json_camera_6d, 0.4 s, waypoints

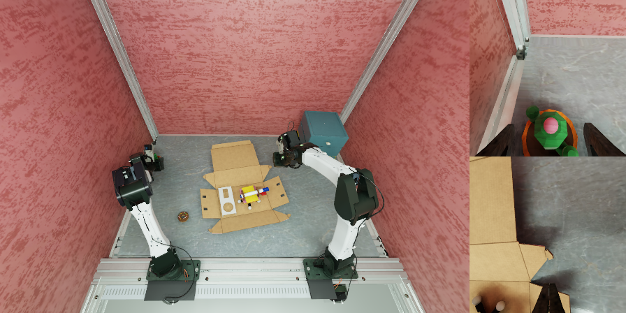R 210 30 950, -23 21 95, 97 2 23, 0. L -441 16 1059, -5 -39 92, 100 -2 4, 71. Camera 869, 2 -64 -77
{"right": {"position": [0.210, 0.030, 0.950], "rotation": [-0.033, -0.978, 0.207, 0.972, 0.017, 0.235], "gripper": 0.000}, "left": {"position": [-0.441, 0.016, 1.059], "rotation": [-0.005, -0.922, -0.387, 0.999, -0.022, 0.040], "gripper": 0.071}}

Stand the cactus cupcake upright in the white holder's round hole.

{"right": {"position": [0.216, 0.021, 0.961], "rotation": [-0.057, -0.969, 0.241, 0.948, 0.023, 0.319], "gripper": 0.000}, "left": {"position": [-0.441, 0.016, 1.059], "rotation": [-0.008, -0.921, -0.391, 0.999, -0.025, 0.038], "gripper": 0.072}}
